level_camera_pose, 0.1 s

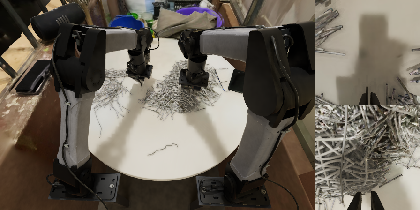R 130 498 426, 7 99 12, 97 -4 -25, 14. L -81 541 525, 2 99 15, 97 2 -25, 6. Camera 578, -1 81 58, 100 2 0
R532625356507599512597496475014 L480635381502599515597502475006

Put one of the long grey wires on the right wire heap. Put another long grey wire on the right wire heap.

R531620347502598519600499492014 L482628384508597523594501465000
